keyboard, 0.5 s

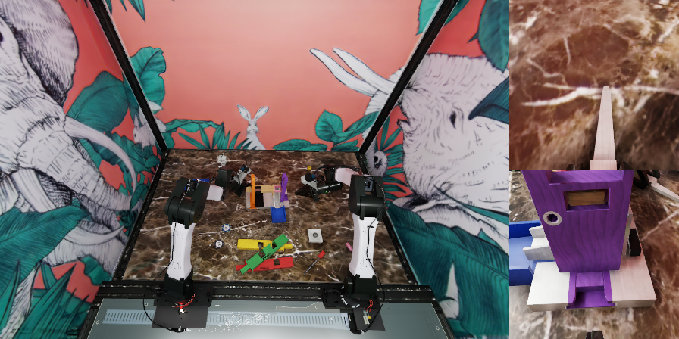R 219 831 546, -91 40 -3, -2 4 100, 0. L -33 858 626, 57 57 59, 71 1 -70, 27. Camera 874, 1 77 64, 100 -1 0

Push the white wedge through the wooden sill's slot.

L> r1 w1 x26
